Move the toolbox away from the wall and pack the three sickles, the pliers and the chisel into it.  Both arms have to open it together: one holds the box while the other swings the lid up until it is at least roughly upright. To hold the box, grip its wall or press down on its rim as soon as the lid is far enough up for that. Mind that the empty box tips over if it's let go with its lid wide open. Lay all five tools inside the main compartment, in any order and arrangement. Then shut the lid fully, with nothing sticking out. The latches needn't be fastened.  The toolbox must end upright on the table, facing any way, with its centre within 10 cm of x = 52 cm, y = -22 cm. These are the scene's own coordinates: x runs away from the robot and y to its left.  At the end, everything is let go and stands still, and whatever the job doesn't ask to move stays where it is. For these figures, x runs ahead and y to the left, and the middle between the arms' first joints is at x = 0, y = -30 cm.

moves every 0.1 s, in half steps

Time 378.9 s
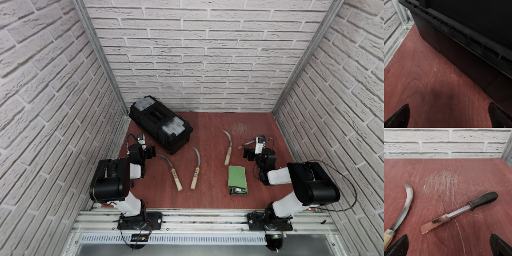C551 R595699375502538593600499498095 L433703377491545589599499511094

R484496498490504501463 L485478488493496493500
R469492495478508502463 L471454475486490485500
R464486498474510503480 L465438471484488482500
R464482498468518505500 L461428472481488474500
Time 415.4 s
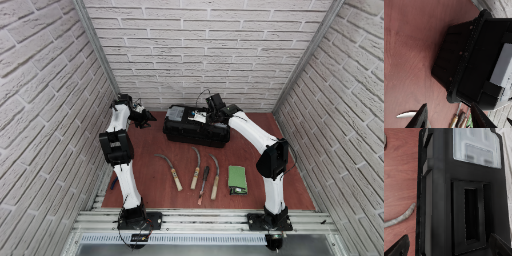C551 R513669392454579541515462591093 L444681405557575534569434528052

R476592525478498502500
R472580521482498504500
R470564519486498505500
R475550515488500505500
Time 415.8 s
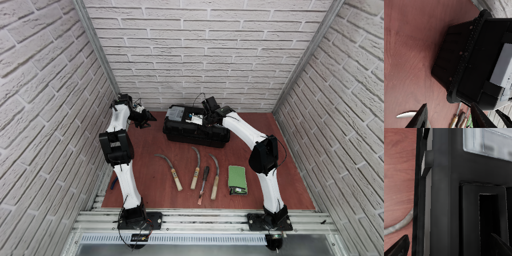C551 R510679396454582535514468594093 L444681405557575534569434528052

R479544512490500505500
R481542510492500503500
R483542508494500503500
R487538507494500503460
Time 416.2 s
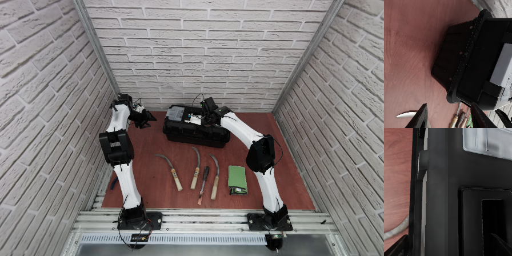C551 R509682397454582534515469594086 L444681405557575534569434528052

R488532505494500503460
R490530503494500503460
R490530503494500503460
R490530503494500503460
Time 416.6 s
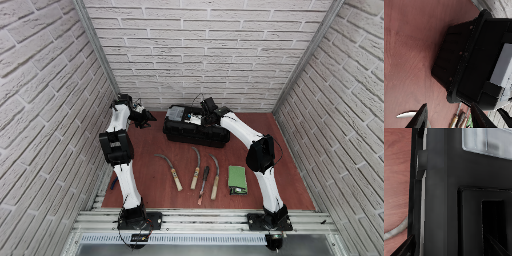C551 R508682397454582534515469594078 L444681405557575534569434528052

R494510499506496501490
R495490494516490500490
R503480490526480499490
R509470487534472497490
R517470488536462494490
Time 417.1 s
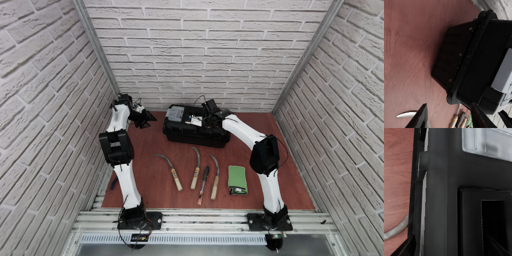C551 R509681396451579537512463592078 L444681405557575534569434528052

R523466492538452494490
R524468498542446496490
R526468501544442497490
R529468505548442499490
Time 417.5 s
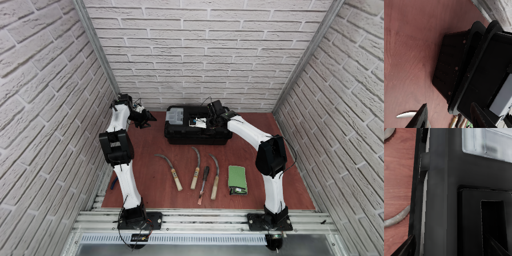C551 R513680394443574535496455589078 L444681405557575534569434528052

R529470509548442499490
R529474511548442501490
R527476511546446501490
R521480510542452500490
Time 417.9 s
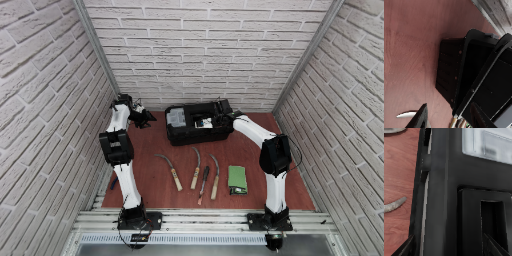C551 R518679395434568531481445581077 L444681405557575534569434528052

R519484508538458500490
R515486509534462500490
R511490507532464501490
R509494509530464503490
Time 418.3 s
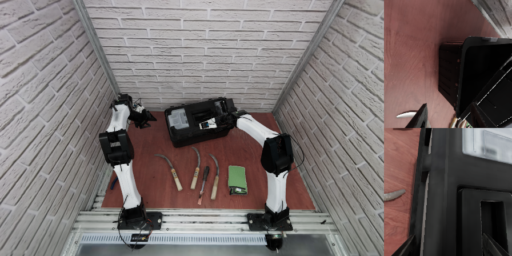C551 R521679396430565528473439574076 L444681405557575534569434528052

R505494510528466503490
R501496508526472501490
R497496508524478500490
R495496507522482500490
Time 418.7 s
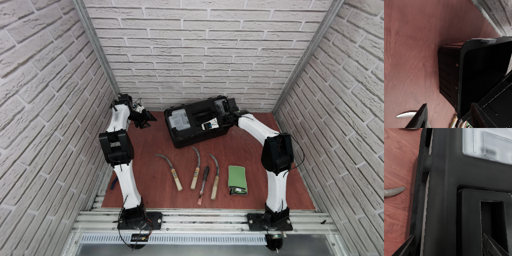C551 R523678397427563525469436571076 L444681405557575534569434528052

R495496507520484498490
R497496506520486498490
R497496508520486498490
R497498508520486498490
R497496508520486498490
R497496506520486498490
R497496508520486498490
R497496508520486498490
R497496508520486498490
R495496507520486498490
R495496507520486498490
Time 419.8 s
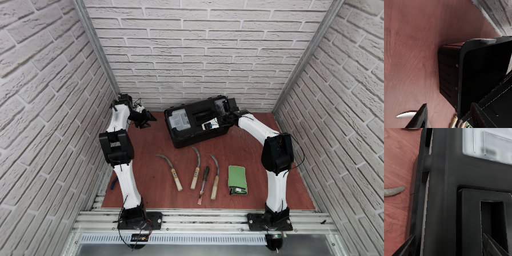C551 R523678397426563525469436570076 L444681405557575534569434528052

R497496508518486498490
R497498508518488498490
R497498508518488498490
R497498506518490498490
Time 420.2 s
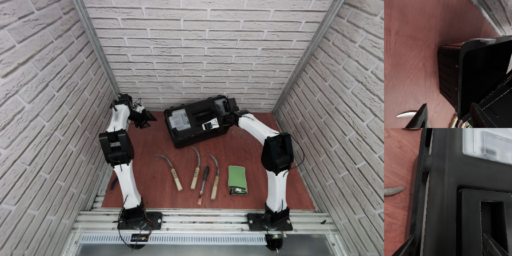C551 R523678397426563525468435569076 L444681405557575534569434528052

R497498506518490498490
R497498506518490498490
R497498506518490498490
R497498506518490498490
R497498506516490498490
R496498504514492499490
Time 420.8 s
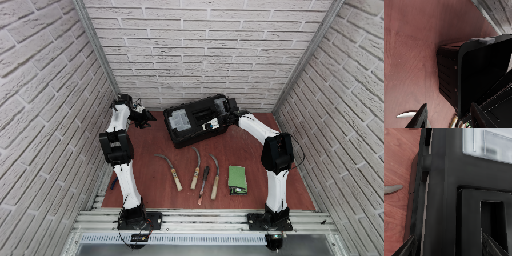C551 R523678397425562526467433567076 L444681405557575534569434528052

R498500502510494497490
R498500500508494497490
R498500500506496497490
R498500500506496497490
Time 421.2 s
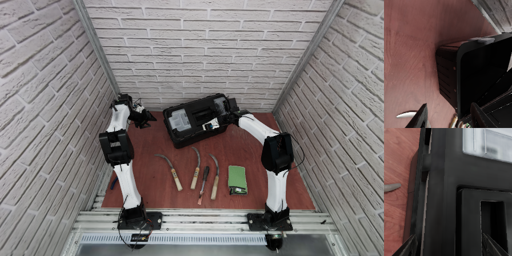C551 R523678398425561526466431564076 L444681405557575534569434528052

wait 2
R498500496508496499490 L514510503
R499500494512496501490 L527516507500498500500
R501500494512498503490 L531520509
R501500492512500503490 L534512515504496502500
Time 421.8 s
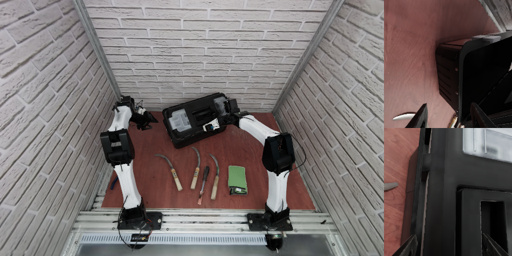C551 R523678398424558528467428560075 L446685405558575532568434531052

R501500492508500501490 L530502517506496503500
R501500492506500499490 L520496518506496503500
R501500492506502499490 L514496517506496503500
R501502492 L514500515506496503500
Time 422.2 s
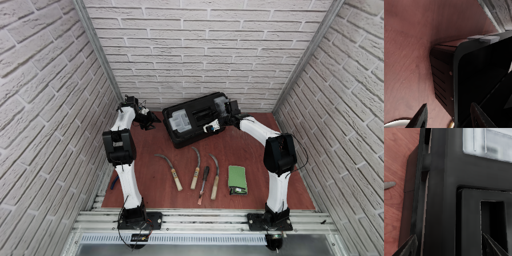C551 R523678397423556529467425558075 L450685406558574533568433531052

R503502490504502500490 L515504512504496504500
R503500492 L517502512504498504500
R501502492 L511496511506498503500
R501502492 L505494510506498503500
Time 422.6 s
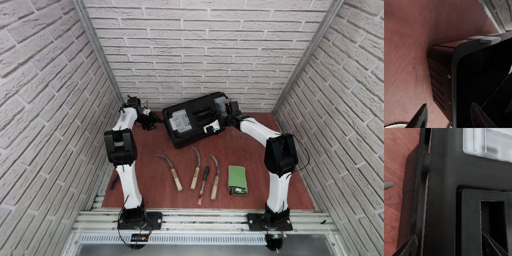C551 R523678397422555530468424556075 L452687406558574534567433532052

R501502492 L501494506504498504500
R501502492 L501492508505500506500
R501502492 L501492506505500506500
R501502492 L501492506504500504500
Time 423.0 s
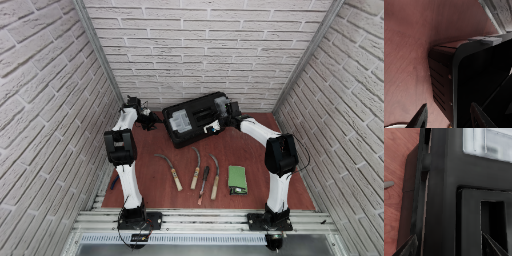C551 R523678397422554531468423555075 L452687407557575534567434532052

R501502494 L503492506
R501502494 L503492506504500504500
R499500492 L503492506504500504500
R499500492 L503492506504500504500
R499500492 L503492506504500504500
R499502492 L503490506504500504500
R499500492 L503492506
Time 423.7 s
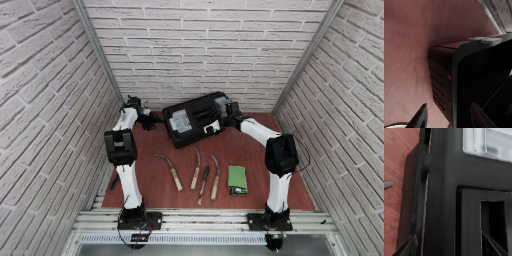C551 R523678397422554531469423555075 L452687407557575534568434532052

R499502494 L501492506
R499500494 L500494504
R499500494 L498494504
R501500494 L500496504
R499500494 L500494504
R499502492 L500494504
R499502492 L500494504
R499500494 L500494504
R501500494 L500494504
R499500494 L500496504
R499500492 L500494504
R499500494 L498494504
R499500494 L498496502
R501502494 L509518511
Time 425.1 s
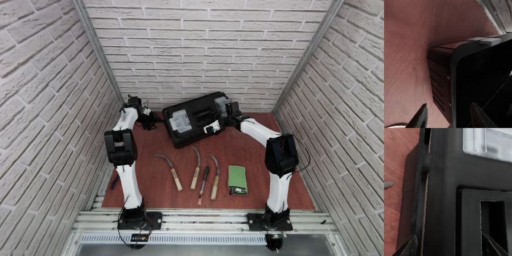C551 R523678397422554531469423555075 L453687407556575535568434532052

R499500492 L520538516502496500500
R501500494 L522546516
R499500492 L524552516
R499500492 L518542520
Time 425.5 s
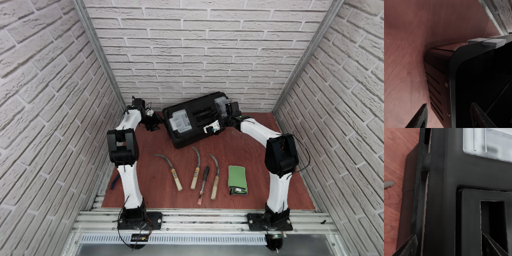C551 R523678397422554531469423555075 L457690409556574537568434531052

R499500494 L514542523
R501502494 L511546513
R499502492 L509554509494498501500
R499500494 L509560505492498499500
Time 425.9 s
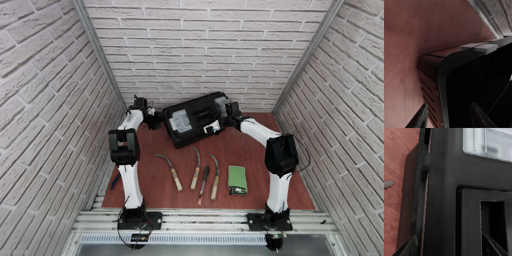C551 R523678397422554531469423555075 L459690411555573540568433529052

R499502494 L509562505490498499500
R499500492 L511564507490498499500
R501500494 L511566507490498499500
R499502492 L511568507490500501500
